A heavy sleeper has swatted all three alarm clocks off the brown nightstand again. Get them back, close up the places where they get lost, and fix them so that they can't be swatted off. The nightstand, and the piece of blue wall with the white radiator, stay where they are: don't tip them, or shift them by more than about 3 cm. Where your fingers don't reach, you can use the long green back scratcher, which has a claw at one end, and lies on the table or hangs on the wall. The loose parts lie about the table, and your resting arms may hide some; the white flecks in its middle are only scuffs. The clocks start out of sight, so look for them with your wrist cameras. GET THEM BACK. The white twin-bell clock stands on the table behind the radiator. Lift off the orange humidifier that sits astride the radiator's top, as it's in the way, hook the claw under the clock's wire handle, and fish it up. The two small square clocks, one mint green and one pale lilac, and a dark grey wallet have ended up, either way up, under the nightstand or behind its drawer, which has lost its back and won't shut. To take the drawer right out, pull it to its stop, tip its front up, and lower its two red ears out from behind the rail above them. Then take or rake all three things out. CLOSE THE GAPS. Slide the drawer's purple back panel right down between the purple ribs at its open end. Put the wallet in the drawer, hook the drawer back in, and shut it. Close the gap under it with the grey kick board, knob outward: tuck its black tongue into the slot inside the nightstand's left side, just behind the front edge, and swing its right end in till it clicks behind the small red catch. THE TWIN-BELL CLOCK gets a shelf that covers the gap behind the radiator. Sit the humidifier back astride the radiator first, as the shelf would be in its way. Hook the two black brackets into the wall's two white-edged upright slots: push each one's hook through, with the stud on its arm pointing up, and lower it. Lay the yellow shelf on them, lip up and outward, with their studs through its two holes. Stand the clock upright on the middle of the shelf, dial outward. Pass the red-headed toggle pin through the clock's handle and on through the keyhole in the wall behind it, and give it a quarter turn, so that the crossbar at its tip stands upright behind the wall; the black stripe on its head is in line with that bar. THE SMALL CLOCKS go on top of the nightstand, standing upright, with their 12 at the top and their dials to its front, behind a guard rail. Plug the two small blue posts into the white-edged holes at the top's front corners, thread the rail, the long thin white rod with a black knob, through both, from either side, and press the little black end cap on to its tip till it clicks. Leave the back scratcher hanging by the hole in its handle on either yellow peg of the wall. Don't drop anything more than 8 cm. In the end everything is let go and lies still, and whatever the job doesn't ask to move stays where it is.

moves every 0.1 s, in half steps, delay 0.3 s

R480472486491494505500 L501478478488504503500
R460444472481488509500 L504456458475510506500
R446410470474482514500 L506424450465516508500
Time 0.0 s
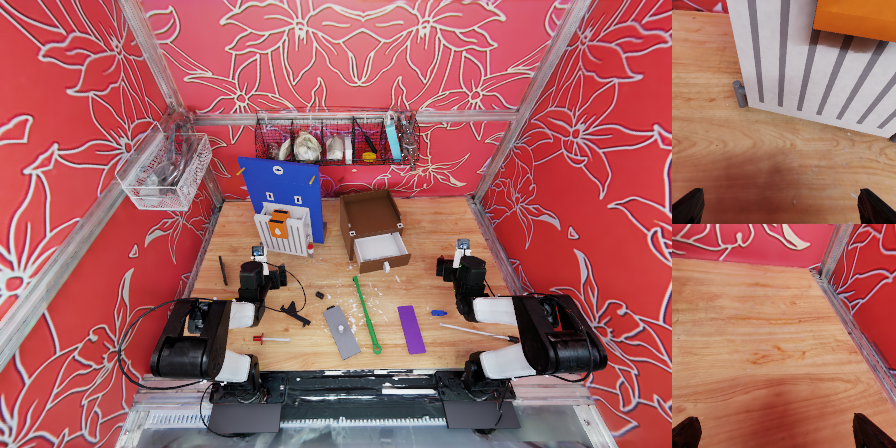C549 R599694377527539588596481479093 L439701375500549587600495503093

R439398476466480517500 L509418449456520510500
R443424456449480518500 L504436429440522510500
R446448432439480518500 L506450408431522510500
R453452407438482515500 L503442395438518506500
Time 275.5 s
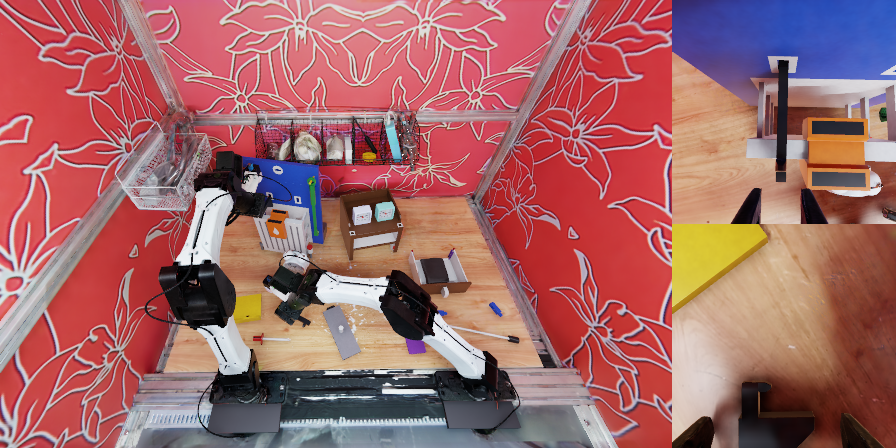C549 R457715345463590521548500587078 L436654396509585552598501481023

R504506502
R504506502
R504506500
R505506498
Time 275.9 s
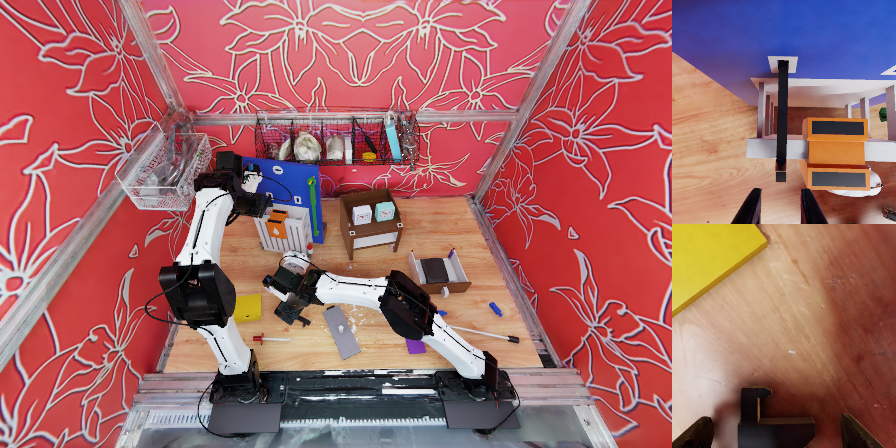C549 R456715345462590522549499587078 L436654396509585552598501481023

R505506498
R505504498
hold
hold
hold
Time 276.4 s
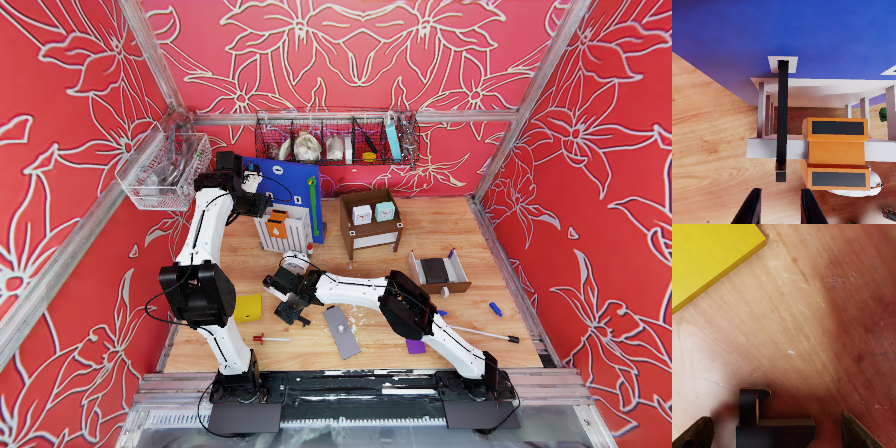C549 R456716345462590522549499587078 L436654396509585552598501481023

hold
R500498500498500499460
R500498500498500499460
R500498500498500499460
R499498497498500499460
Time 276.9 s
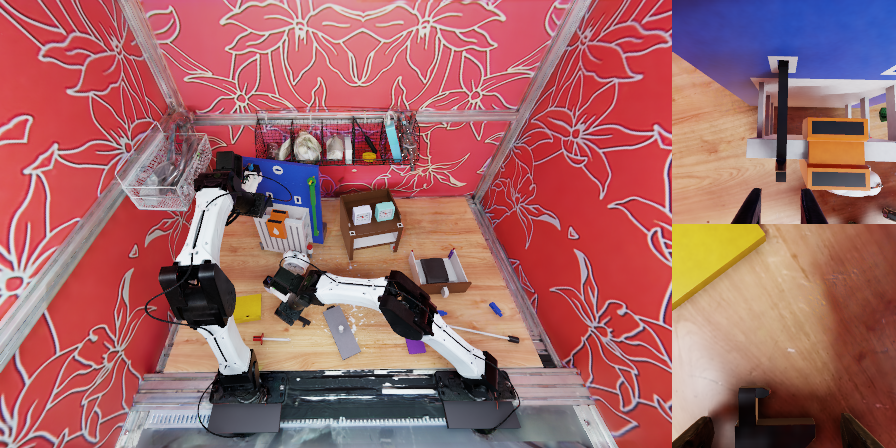C549 R456716345462590522549499587069 L436654396509585552598501481023

R498498499498500499460
R498498499498500499460
hold
hold
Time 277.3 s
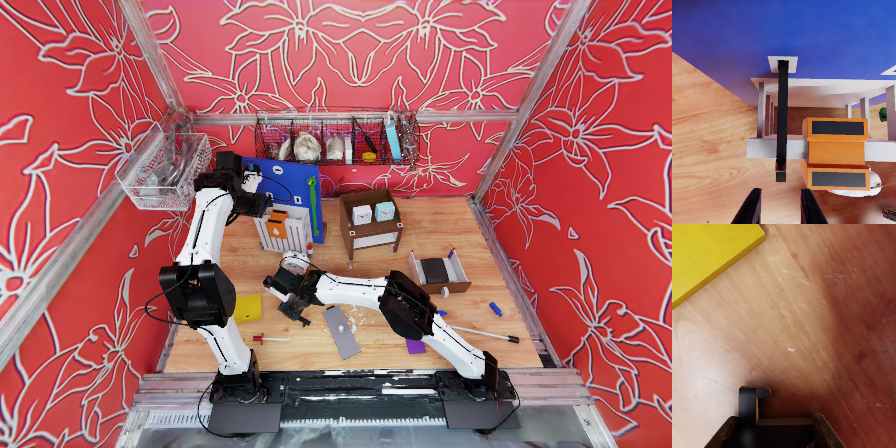C549 R456716345463590522549499587045 L436654396509585552598501481023

hold
hold
R497470496496502503490
R497440492494506504490
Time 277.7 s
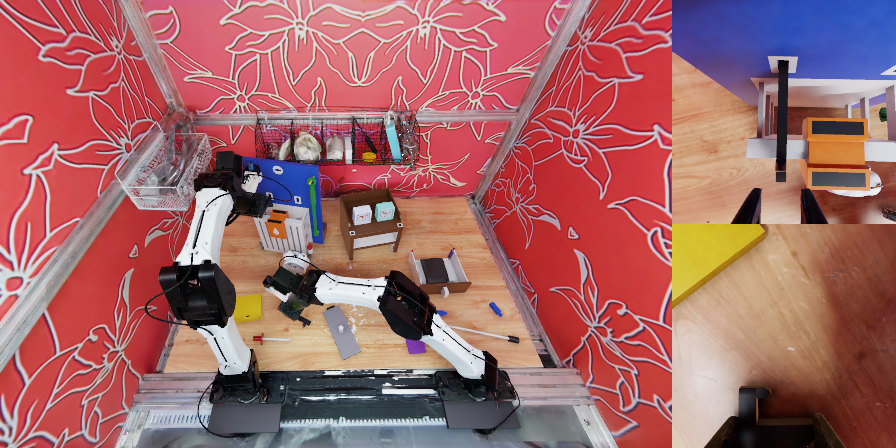C549 R457716345463591521549499587045 L436654396509585552598501481023

R513422506489518510490
R530414521484528515490
R541420526484528515490
R552406535485534517490
